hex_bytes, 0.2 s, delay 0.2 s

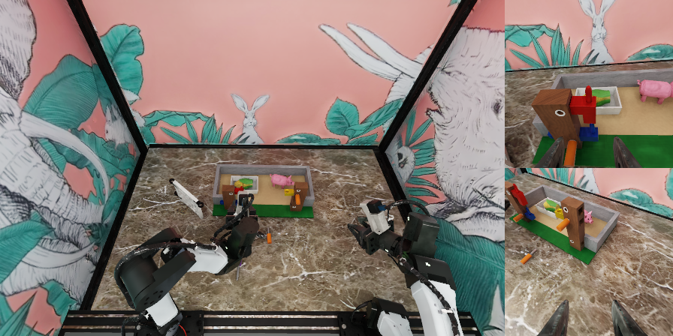R 320 692 349, -45 51 74, 86 0 52, 42. L -35 751 455, -4 20 98, 100 7 3, 46. Camera 884, 0 77 64, 100 -1 0

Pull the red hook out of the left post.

80080080080080080087D8087F183E7FC8038087A2
